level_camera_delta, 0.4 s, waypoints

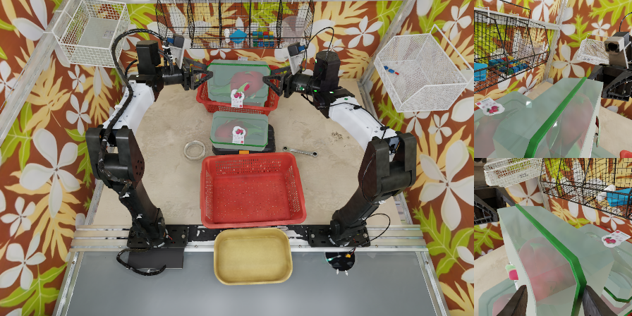R 100 578 628, -84 19 50, 54 24 81, 48. L -105 569 645, 90 21 38, 42 -23 -88, 49. Camera 887, -1 87 49, 100 1 0

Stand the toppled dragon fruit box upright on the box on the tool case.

R500489488470502512494 L504502487462498496494
